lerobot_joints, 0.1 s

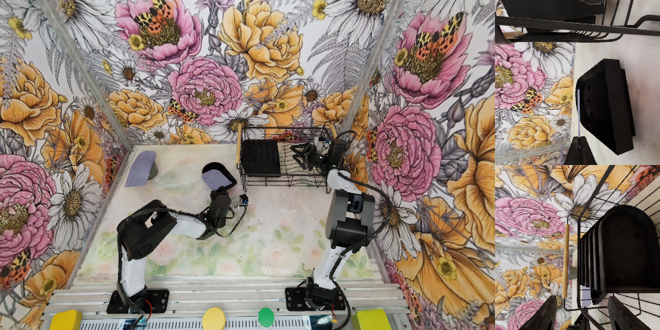R joints -13 107 76 5 -59 55, 503 -278 212, 65 72 -24, -1 -31 -95, 53. L joints -48 116 53 43 -46 70, 410 33 85, 97 0 -25, -25 -8 -96, 2. Camera -125 -78 890, 64 0 -77, -1 -100 -1
{"right_j1.pos": -13.3, "right_j2.pos": 107.0, "right_j3.pos": 75.5, "right_j4.pos": 4.9, "right_j5.pos": -58.8, "right_j6.pos": 55.4, "right_grip.pos": 57, "left_j1.pos": -47.7, "left_j2.pos": 116.0, "left_j3.pos": 52.5, "left_j4.pos": 42.6, "left_j5.pos": -46.2, "left_j6.pos": 69.9, "left_grip.pos": 2}

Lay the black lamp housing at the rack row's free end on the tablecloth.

{"right_j1.pos": -13.0, "right_j2.pos": 109.5, "right_j3.pos": 76.7, "right_j4.pos": 6.7, "right_j5.pos": -58.0, "right_j6.pos": 55.9, "right_grip.pos": 58, "left_j1.pos": -47.1, "left_j2.pos": 115.9, "left_j3.pos": 54.1, "left_j4.pos": 43.7, "left_j5.pos": -46.2, "left_j6.pos": 70.5, "left_grip.pos": 0}
